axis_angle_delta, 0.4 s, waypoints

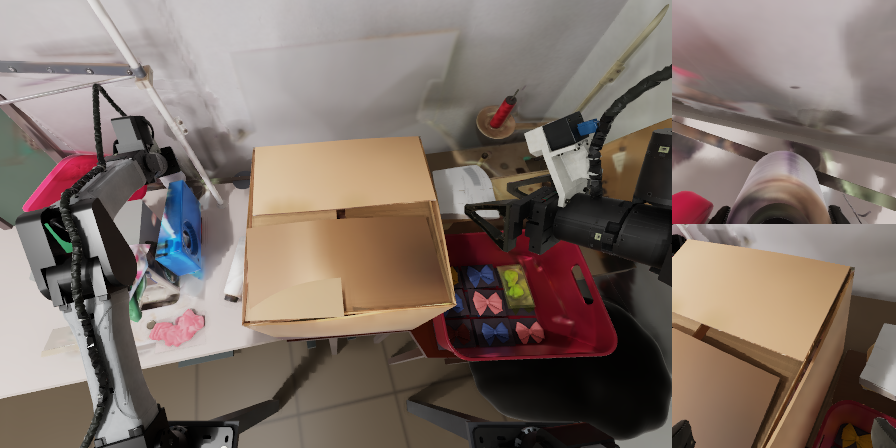R 335 -191 488, 62 53 -59, 51 -83 -21, 93. L 626 503 195, 60 33 -73, 42 -91 -7, 49. Camera 112 31 850, 45 0 -89, 0 -100 0

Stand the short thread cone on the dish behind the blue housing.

right position: 0.0 0.0 0.0
left position: -0.4 -0.3 -2.3; rotation: -0.12 0.95 0.29 6.3; gripper: 0.6
